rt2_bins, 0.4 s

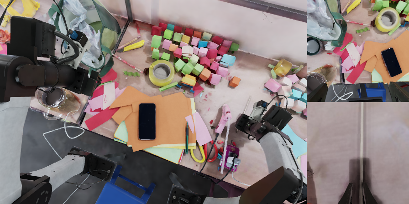R 392 -338 19, 37 3 -93, -14 -99 -9, 17. L 275 266 304, 42 -3 -91, -4 -100 2, 92. Camera 144 1 768, 26 9 -96, 34 -94 0

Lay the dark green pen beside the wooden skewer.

0 123 127 195 127 129 130 205 128 128 128 128 128 128 0
